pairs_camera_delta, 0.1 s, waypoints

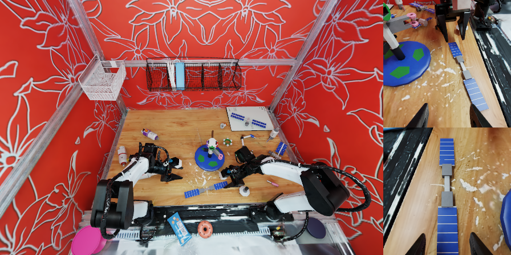R 172 289 818, -69 58 42, -25 -75 61, 53. L -57 229 781, 88 31 37, -1 77 -63, 49. Camera 863, 1 -64 -77

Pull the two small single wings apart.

R: position x=-18 y=+14 z=+11 rotation rx=+0.2 ry=+0.0 rz=-0.1 grip=+1 | L: rotation rx=-0.2 ry=+0.0 rz=+0.0 grip=+1
